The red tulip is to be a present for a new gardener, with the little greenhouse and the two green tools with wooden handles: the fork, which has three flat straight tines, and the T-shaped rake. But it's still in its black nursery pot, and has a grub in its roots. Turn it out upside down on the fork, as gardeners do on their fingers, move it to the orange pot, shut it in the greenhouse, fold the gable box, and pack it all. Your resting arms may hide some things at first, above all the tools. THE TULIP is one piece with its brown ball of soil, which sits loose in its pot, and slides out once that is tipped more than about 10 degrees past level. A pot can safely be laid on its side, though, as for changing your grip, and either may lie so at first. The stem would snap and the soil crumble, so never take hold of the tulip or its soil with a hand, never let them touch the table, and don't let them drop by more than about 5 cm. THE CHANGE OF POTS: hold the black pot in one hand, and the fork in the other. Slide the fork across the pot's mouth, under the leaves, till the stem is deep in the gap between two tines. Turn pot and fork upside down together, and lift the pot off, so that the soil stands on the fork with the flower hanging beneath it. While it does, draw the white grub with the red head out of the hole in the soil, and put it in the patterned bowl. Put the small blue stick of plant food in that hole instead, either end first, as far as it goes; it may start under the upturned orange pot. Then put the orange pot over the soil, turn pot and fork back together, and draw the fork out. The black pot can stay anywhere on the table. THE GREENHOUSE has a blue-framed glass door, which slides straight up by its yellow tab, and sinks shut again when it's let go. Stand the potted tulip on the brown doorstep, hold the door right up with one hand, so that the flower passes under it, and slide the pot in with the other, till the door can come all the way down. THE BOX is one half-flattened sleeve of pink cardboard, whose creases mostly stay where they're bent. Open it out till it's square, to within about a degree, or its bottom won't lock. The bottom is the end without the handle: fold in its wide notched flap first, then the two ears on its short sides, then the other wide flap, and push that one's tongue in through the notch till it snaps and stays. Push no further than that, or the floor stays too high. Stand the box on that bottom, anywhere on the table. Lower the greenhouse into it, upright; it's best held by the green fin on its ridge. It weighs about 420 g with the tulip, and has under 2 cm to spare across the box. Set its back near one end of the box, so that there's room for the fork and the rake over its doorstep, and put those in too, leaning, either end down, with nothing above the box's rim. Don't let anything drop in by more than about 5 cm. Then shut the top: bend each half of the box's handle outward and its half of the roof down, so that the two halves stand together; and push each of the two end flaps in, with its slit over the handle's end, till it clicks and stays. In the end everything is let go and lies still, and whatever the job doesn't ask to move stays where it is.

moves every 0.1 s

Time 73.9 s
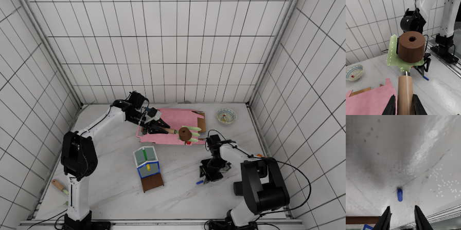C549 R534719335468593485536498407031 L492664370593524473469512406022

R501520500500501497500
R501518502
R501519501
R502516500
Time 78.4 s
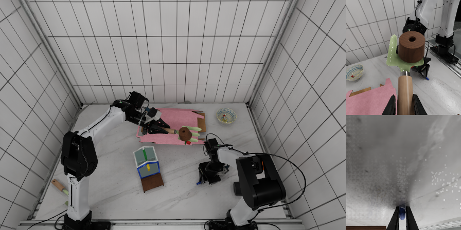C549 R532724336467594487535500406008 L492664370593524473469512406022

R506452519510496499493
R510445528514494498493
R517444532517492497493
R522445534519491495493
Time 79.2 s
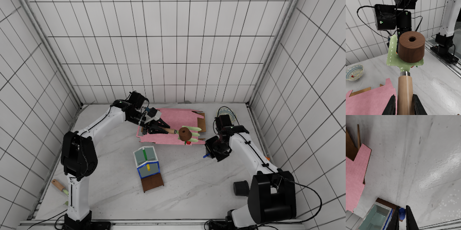C549 R540693358472594521547532418008 L492664370593524473469512406022

R533432522524489487493
R534431518523490486493
R535428513523491484493
R536427508523491483493
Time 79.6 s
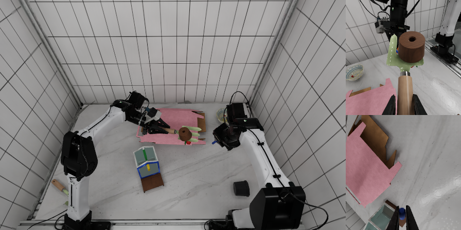C549 R549674365481589540557544431008 L492664370593524473469512406022

R536426502522492482493
R537425498522493481493
R536425492521494479493
R535425487521495478493
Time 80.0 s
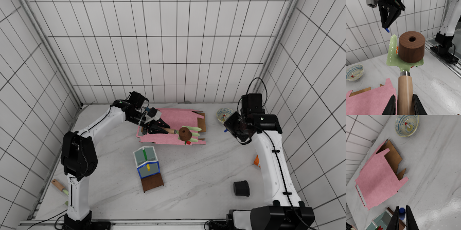C549 R559653366492581558568547444008 L492664370593524473469512406022

R534426481520496477493
R534425477520497476493
R533427471518498475493
R532427467518499475493
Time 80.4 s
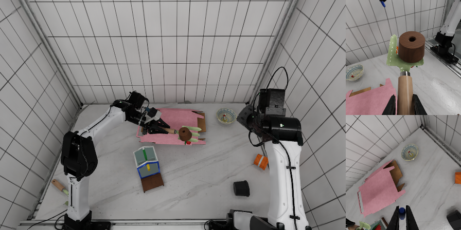C549 R568632361506568573578542454008 L492664370593524473469512406022

R525435466516498475493
R519442466514497476493
R508460476509495480493
R502475486506494485493
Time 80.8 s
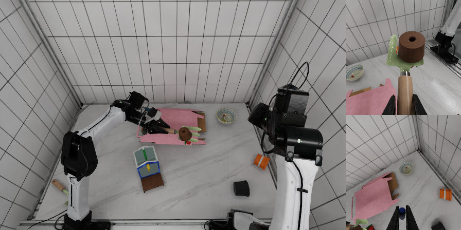C549 R572617354515557581587532462008 L492664370593524473469512406022

R497486493503493489493
R495489496502493491493
R493488497503492491493
R494488497504494493493
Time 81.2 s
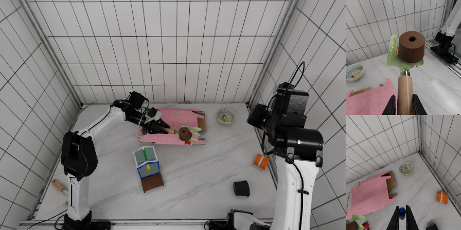C549 R571617354513556581591526467008 L492664370593524473469512406022

R497488496504496494493
R499488496504498496493
R501488496504499497493
R502488495504499497493
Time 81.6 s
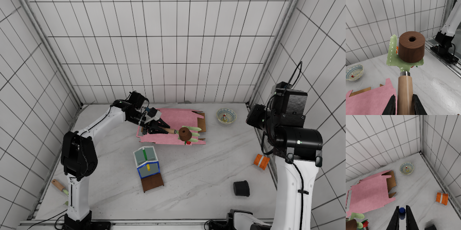C549 R570617354513556582592524469008 L492664370593524473469512406022

R502488495504499497493
R501488496504499497493
R501488496505499498493
R501488496505500498493
R501488495505500498493
R501488496505499498493
R502488496505500498493
R501488496505500498493
R501488496504500498493
R502488496504500498493
R502488496505500498493
R489491500504492495493
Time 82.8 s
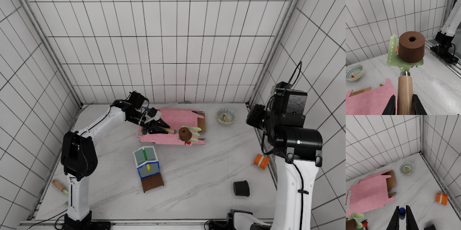C549 R570617354512557582592524470008 L492664370593524473469512406022

R477494505504485492493
R467497508504478490493
R464497510505476489493
R463494508507475489493
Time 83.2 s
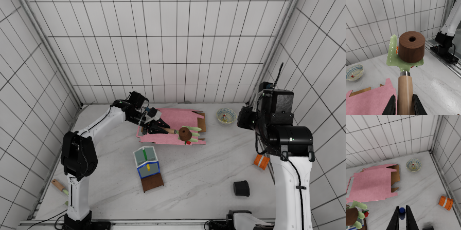C549 R560621357501559581598516488008 L492664370593524473469512406022

R460493508508474490493
R459493506509474490493
R459493504509473490493
R458493501510473491493
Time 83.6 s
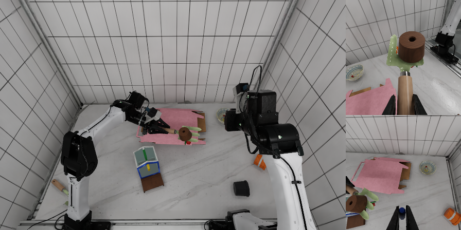C549 R547625359485559579599507514008 L492664370593524473469512406022

R458492500511473491493
R457493498511473492493
R457492496511473492493
R458492493512473493493
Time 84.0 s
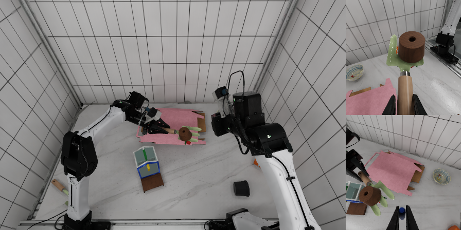C549 R533628359469559574592498540008 L492664370593524473469512406022

R457494492512473493493
R458496490512473494493
R458494488513473495493
R460493487513474496493
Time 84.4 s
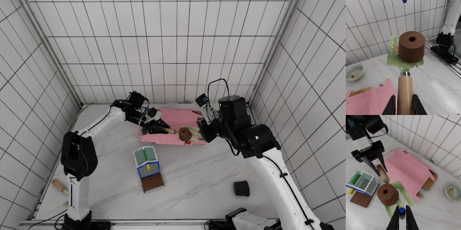C549 R520633356455560566578490562008 L492664370593524473469512406022

R464493488513477497493
R475489491512483499493
R481492497510487500493
R485492500510491501493
